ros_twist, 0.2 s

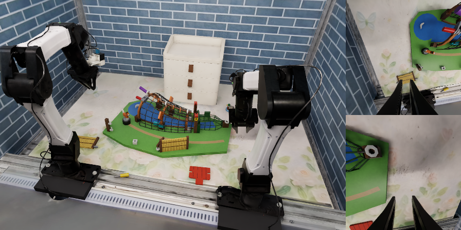R 277 -281 81, 18 -13 -98, 4 -99 14, 33. L 272 326 209, 24 -7 -97, -27 -96 1, 16. Camera -467 -153 704, 77 15 -62, 20 -98 0

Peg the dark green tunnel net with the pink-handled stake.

right_twist: {linear: {x: -0.086, y: -0.106, z: -0.022}, angular: {x: -0.03, y: 0.34, z: -0.13}}
right_gripper: {position: 0.031}
left_twist: {linear: {x: 0.000, y: 0.000, z: 0.000}, angular: {x: 0.00, y: 0.00, z: 0.00}}
left_gripper: {position: 0.015}
